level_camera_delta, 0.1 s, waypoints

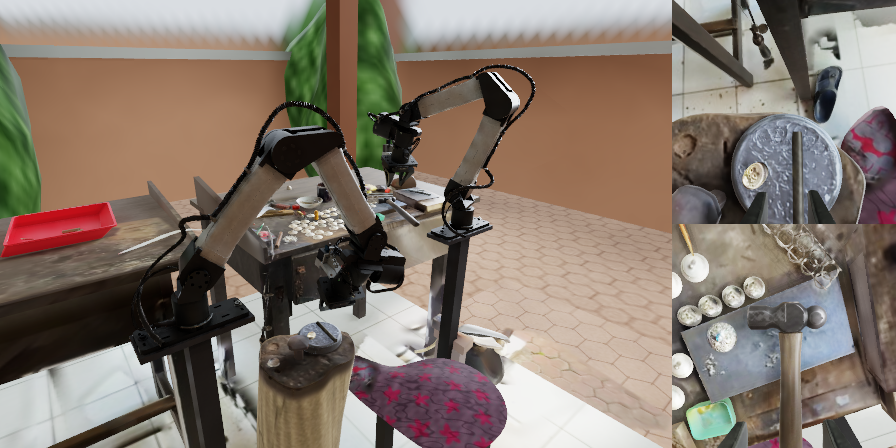R 191 346 1283, -10 95 31, 96 1 28, 40. L -24 527 829, -42 81 41, 84 16 52, 22. Camera 452, 0 36 93, 100 0 0

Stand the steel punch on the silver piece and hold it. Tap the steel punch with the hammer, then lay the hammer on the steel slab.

R505493495498497498501 L507486510505498495501
